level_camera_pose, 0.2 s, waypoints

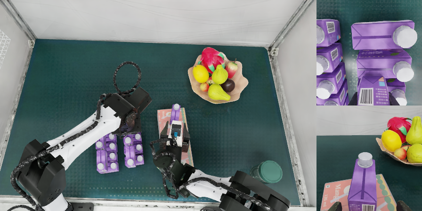R 77 795 263, 13 19 97, 99 -3 -13, 57. L -102 821 255, -5 99 9, 99 4 11, 29. Camera 907, 1 92 39, 100 -2 0
R519699316513519597599497487057 L475705314495599509599504511029

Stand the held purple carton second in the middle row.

R518700321515519597599499485058 L475706314497599511599502512023
